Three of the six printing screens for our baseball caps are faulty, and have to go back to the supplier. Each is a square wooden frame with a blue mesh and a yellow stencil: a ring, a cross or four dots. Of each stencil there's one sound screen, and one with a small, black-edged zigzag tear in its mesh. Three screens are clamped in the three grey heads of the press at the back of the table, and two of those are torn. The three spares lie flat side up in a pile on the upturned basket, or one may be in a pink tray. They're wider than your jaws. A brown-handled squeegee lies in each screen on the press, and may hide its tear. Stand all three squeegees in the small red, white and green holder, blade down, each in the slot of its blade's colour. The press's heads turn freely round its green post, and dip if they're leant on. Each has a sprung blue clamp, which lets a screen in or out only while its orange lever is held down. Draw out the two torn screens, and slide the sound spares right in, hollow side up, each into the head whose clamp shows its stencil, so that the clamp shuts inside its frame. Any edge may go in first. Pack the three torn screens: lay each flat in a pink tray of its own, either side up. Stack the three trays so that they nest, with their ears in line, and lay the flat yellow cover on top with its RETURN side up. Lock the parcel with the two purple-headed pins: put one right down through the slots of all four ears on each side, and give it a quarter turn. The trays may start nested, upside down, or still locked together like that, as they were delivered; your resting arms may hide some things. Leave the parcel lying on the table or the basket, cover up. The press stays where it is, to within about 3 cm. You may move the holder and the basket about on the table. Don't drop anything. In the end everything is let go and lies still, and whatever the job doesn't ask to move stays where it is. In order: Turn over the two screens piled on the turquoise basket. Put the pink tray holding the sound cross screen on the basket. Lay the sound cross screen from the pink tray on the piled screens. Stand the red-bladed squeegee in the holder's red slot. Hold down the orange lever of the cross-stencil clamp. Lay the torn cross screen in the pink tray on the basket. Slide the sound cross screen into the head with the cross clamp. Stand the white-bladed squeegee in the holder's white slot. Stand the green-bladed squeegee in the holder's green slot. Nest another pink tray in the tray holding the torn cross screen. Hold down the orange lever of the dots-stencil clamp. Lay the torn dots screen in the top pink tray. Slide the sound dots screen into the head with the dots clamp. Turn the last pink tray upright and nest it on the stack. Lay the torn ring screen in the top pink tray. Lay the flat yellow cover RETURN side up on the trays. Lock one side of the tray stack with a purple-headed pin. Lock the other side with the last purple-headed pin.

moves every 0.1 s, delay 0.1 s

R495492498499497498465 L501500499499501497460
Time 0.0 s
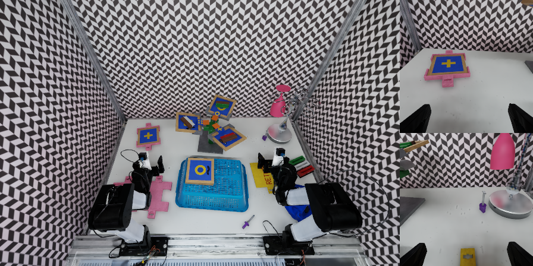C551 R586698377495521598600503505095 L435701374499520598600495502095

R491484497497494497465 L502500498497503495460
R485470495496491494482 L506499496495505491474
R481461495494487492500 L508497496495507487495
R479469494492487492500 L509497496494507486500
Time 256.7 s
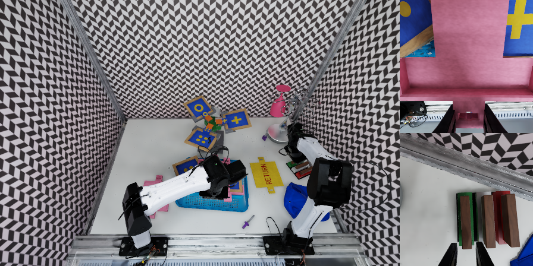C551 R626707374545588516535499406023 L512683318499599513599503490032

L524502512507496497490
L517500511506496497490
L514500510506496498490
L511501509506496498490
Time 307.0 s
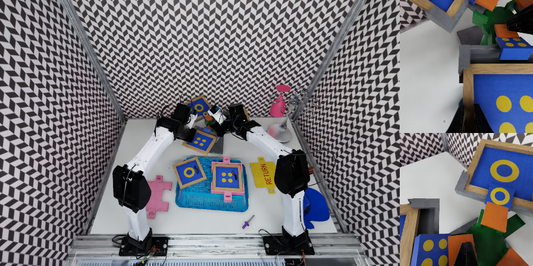C551 R512679408433555549559499581000 L486676390523585548590500456012

R497507495497498500500 L504502506
R498507495497498500500 L505502507
R498507495497498499500 L505501506
R498507495497498499500 L504501505499499500490
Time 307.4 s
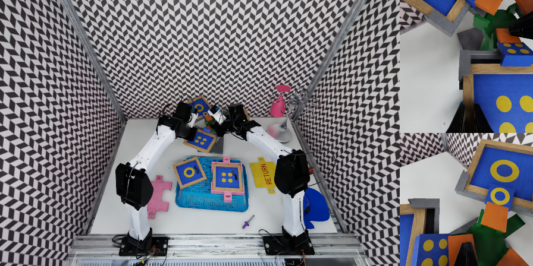C551 R512679408433555549559499581000 L487676392523585547590500457012

R498507495497498500500 L505501506
R497507495497498500500 L505500507500498499490
R497507495497498500500 L505500507
R498507495497498500500 L503500505
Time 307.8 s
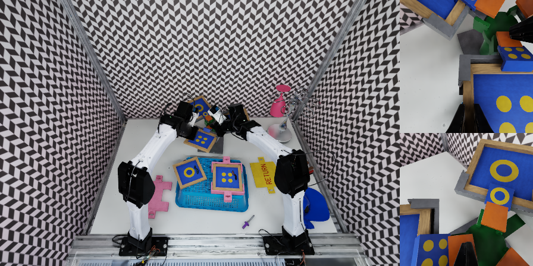C551 R512679408433556549559499581000 L488677393522585547590500457012

R497507495497498500500 L503500505
R497507495497498500500 L502500504
R497507496497498500500 L502500504
R497507496497498500500 L502499505
R497507496497498500500 L502499504
R497508495497498500500 L502499504
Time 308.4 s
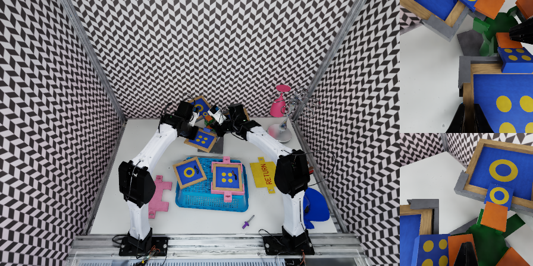C551 R512679408433556549559499581000 L489677393522585547590500457012

R497507496497498500500 L501499503
R497507496497498500500 L501499502
R497507496497498500500 L500499502
R497507496497497500500 L501499502
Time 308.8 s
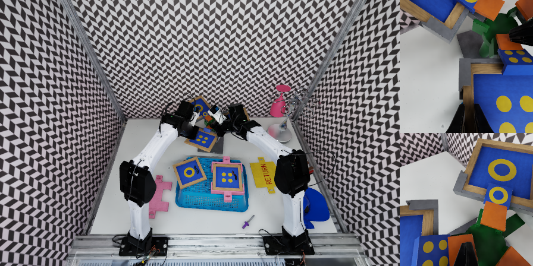C551 R512679408433556549559499581000 L489677393522586547591500458012

R497507496497498500500 L500499502
R497507496497498500500 L501499502
R497507496497498500500 L501499502
R497507496497498500500 L501499502
R498502497497498500500 L500499502
R500497499497498500500 L500499502
R500493499498498500500 L501499502
R499489501 L501499502
R499486503 L501499502
R499481505 L501499502
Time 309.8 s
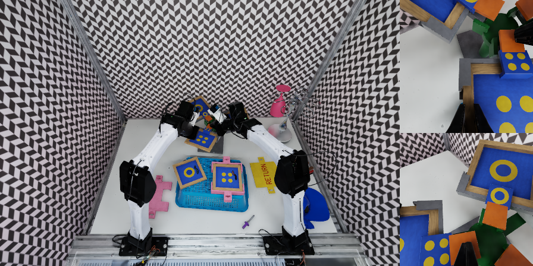C551 R512676406433559546558502582000 L489677393522586547591500458012

R500477508 L501499502
R500468513505500502500 L501499502
R499468517508501503500 L501499502
R499470518510501504500 L501499502
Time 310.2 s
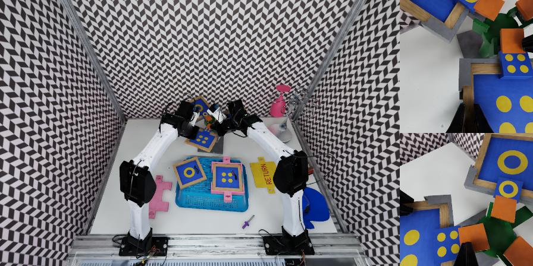C551 R512674403435564540557507582000 L489677393522586547591499458012

R499476519511501504500 L501499502
R499477520511501504500 L501499502
R498475522512501505500 L500499502
R498474523513501505500 L500499502
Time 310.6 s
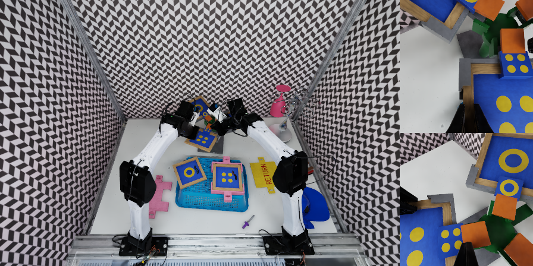C551 R512674403435565539557508582000 L489677393522586547591499458012

R498476521513501505500 L500499502
R498479518511500504500 L501499502
R498484514509500504500 L501499502
R498487511507500503500 L501499502
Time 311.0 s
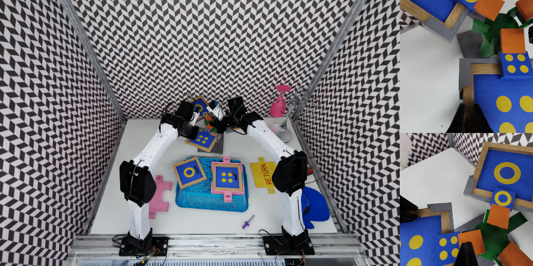C551 R511670406433561543557504582000 L489677393522586547591499458012

R500493507505500502500 L501499502
R501497504 L501499502
R502499502 L501499502
R502502500 L501499502
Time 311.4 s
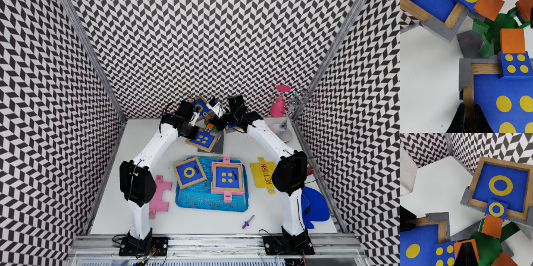C551 R510668408432557546557501582000 L489677393522586547591499458012

R502503499 L501499502
R501503498 L501499502
R501503498 L501499502
R501503498 L501499502
R501502498 L501499502
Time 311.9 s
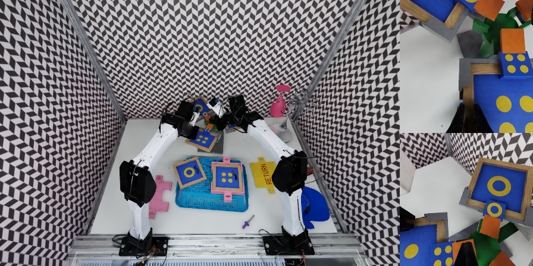C551 R511668408432557546557501582000 L489677393522586547591499458012

R501501498 L501499502
L501499502
L501499502
L501499502
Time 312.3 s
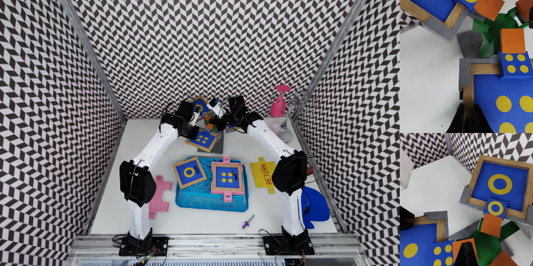C551 R511669408432558546557501582000 L489677393522586547591499458012

L501499502
L501499502
L501499502501501500514
L501499502501501500514
R500498499 L501499501501501500512
R500498500 L499499495
R500498500 L497498492499502502500
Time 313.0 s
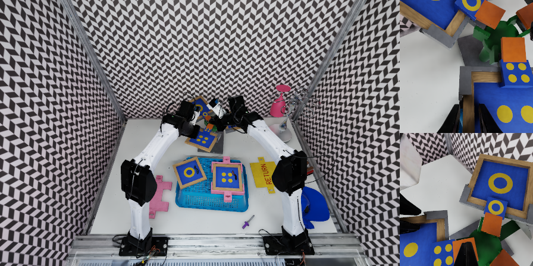C551 R511669408432558546557502582000 L490677396523584549591499459025

R500498500 L497498492498502502500
R500498500 L497491494498502502500
R500498500 L498485495498502502500
R500498500 L500477499
R500498500 L501481500498502502500
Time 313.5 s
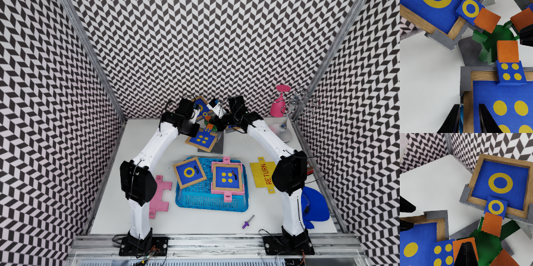C551 R511669408432558546557502582000 L490670396524583551591499459025

R500498500 L500493498495501503500
R500498500 L499501495494501503500
R500498500 L496506491493501504500
R500498500 L495506489493501503500
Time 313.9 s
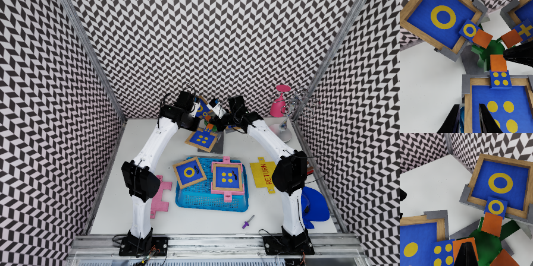C551 R511669408432558546557502582000 L490665397524583551591499459025

R500498500 L489503482492499503500
R500498500 L484501475490498504500
R500498500 L478499465488496504500
R500498500 L474493458488495504500
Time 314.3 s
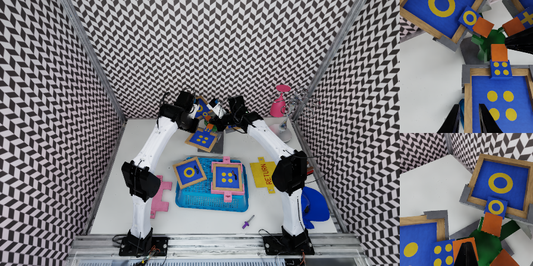C551 R511669408432558546557502582000 L488666392521587544591499459025

L470488452488494503500
R500498500 L474488460491495502500
L473494459490494503500
L473501458488494503500
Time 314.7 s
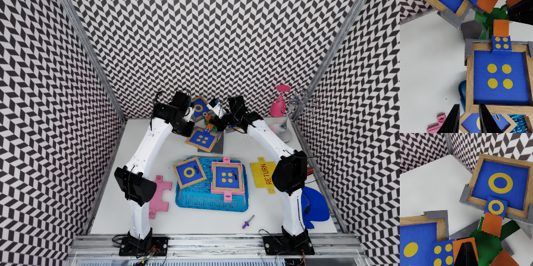C551 R511669408432558546557502582000 L482661382518590539593498463025

R500498500 L471505452485493504500
L475502460488494503500
L475503459489494503527
R500498500 L474506456488494503527
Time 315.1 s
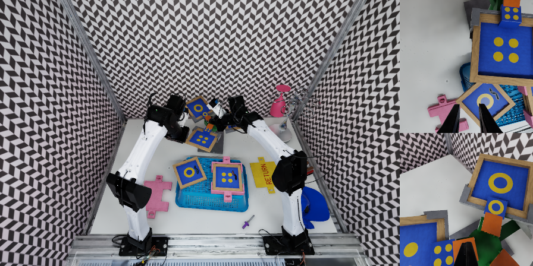C551 R511669408432558546557502582000 L476661371514594531594497467038

L471510451486494504514
L476507460489495503500
L478510461489495503500
L478515459489494502500
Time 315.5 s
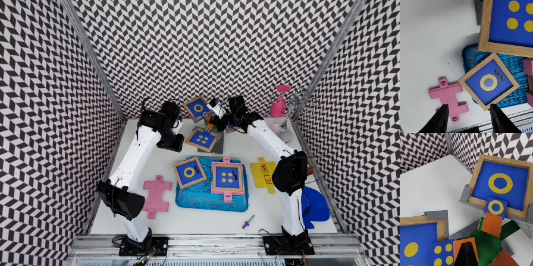C551 R511669407432558546557501582000 L470663360510597523596497471051

L475520455487494503500
L479514462490494502500
L481515465491495502500
L481520464490495502500
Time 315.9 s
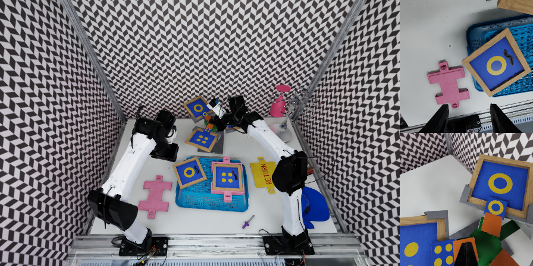C551 R511669407432558546557501582000 L464668350507599515597497475051

L478526459488494502500
L482520468491495501500
L484520470492495501500
L485523470492495501500
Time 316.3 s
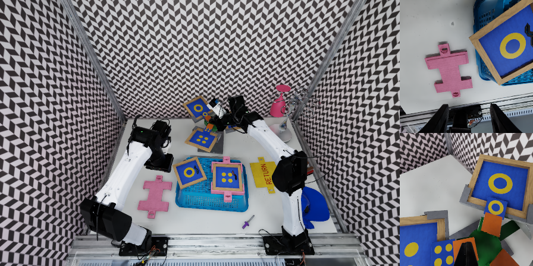C551 R511669407432558546557501582000 L458675341503600506598498480051

L482529464491495501500
L486523470492496501500
L486523472493496500500
L487526472493496500500
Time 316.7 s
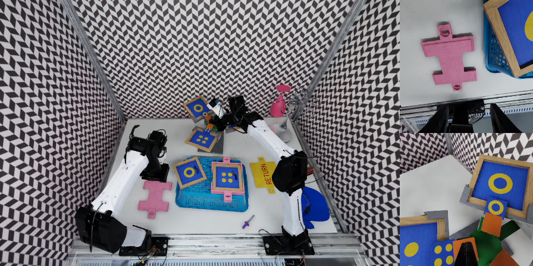C551 R511669407432558546557501582000 L454683333501600500599498483051

L484532466491496501500
L488525471492497501500
L489525473493497500500
L487527473492497500500
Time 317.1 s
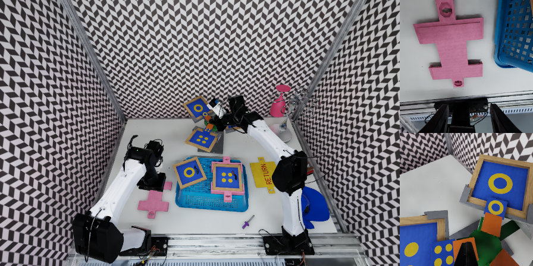C551 R511669407432558546557501582000 L450691325500600494599499488051

L485533466491497501500
L489526472492498500500
L490525474493499500500
L490523477494499500500
